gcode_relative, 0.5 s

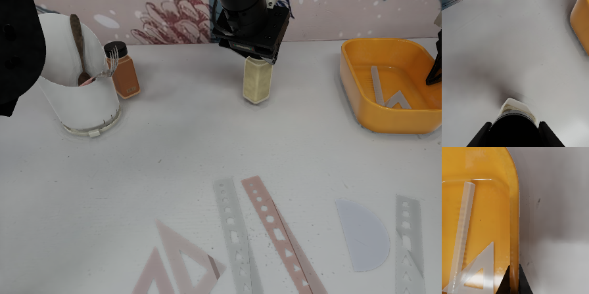R 481 -375 51, 38 13 -92, -5 -99 -16, 6. L 481 -44 109, 45 -28 -85, -51 -86 1, 45. Camera 8 18 360, 70 2 -71, 0 -100 -3

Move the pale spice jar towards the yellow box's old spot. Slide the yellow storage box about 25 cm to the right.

T1 G91 G1 X0.3 Y-0.1 Z0.0 A0.0 B-0.1 C-0.2 S37.0
T2 G91 G1 X0.2 Y-0.6 Z-0.2 A0.3 B-0.2 C-0.1 S0.0
